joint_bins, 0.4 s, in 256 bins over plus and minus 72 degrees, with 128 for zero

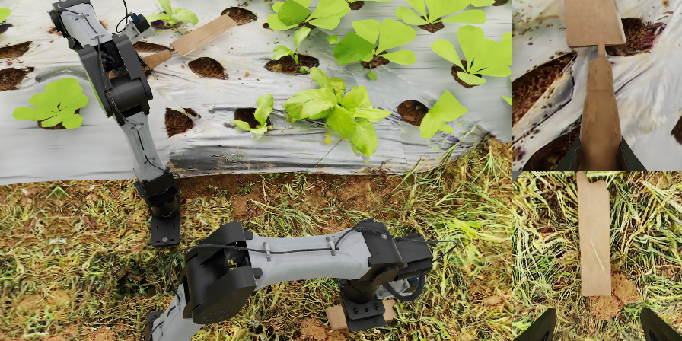R joints 7 115 98 -72 2 2, 385 -136 114, 3 -3 -100, 9 -100 3, 82. L joints 117 94 87 -80 42 89, -33 495 223, 59 33 -74, 47 -88 -3, 30. Camera 170 -381 934, 6 58 -81, 99 -10 0

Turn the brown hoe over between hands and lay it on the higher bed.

130 128 110 148 131 126 226 127 128 118 137 125 127 0
